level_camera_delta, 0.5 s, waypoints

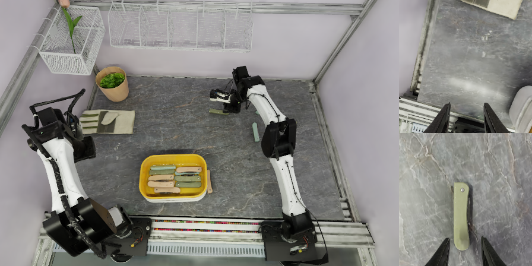R 143 891 627, -36 92 18, 18 -13 98, 39. L -377 744 319, -7 97 23, 96 0 29, 40. Camera 936, 2 88 48, 100 -2 0

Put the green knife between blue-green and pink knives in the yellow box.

R472529499500497504501 L500500499500500500499
